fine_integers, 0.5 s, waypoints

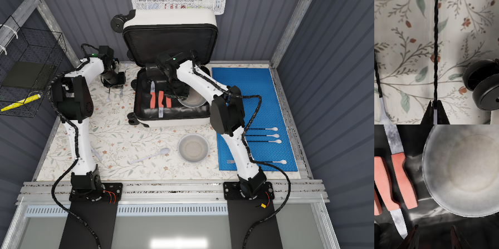R 392 -19 116, 21 -1 -98, -16 -99 -2, 39. L 520 277 51, 31 -11 -94, 3 -99 12, 6. Camera -179 -47 827, 52 -1 -86, -1 -100 1
39152,-1903,11588,-31085,2591,-3283,3890,51995,27721,5098,29867,796,4707,576

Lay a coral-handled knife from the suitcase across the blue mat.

42253,2929,10177,-30961,162,-5341,3925,52024,27719,5109,29862,794,4726,0
